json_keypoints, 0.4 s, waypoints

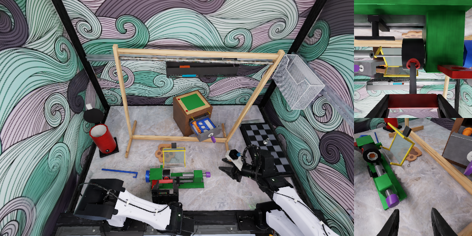R 213 -151 149, 46 78 -43, 86 -51 0, 40. L 130 116 142, 93 3 -37, -3 100 0, 61. Camera -128 68 888, 65 0 -76, -1 -100 0
{"right": {"points": [157.3, -243.8, 199.8, 187.1, -135.3, 148.5, 238.5, -165.8, 148.7]}, "left": {"points": [18.1, 112.6, 186.5, 128.2, 156.8, 142.2, 130.9, 75.7, 142.4]}}

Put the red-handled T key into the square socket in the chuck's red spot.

{"right": {"points": [157.6, -243.9, 200.0, 187.4, -135.4, 148.6, 238.7, -165.8, 148.9]}, "left": {"points": [18.6, 114.3, 182.4, 129.9, 152.1, 140.0, 131.7, 82.4, 139.9]}}
